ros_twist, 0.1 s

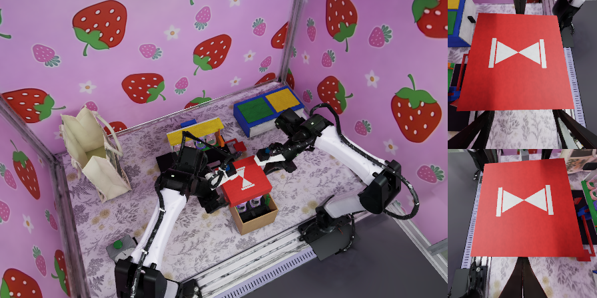R 195 -139 226, 0 67 -74, 100 -3 -2, 0. L 196 34 233, -2 -60 -80, -100 3 0, 90. Camera -185 196 1096, 50 -24 -83, -43 -90 -1

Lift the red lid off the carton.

right_twist: {linear: {x: 0.109, y: 0.074, z: 0.004}, angular: {x: -0.04, y: 0.03, z: 0.11}}
right_gripper: {position: 0.000}
left_twist: {linear: {x: 0.105, y: 0.069, z: 0.003}, angular: {x: 0.00, y: 0.01, z: 0.07}}
left_gripper: {position: 0.090}
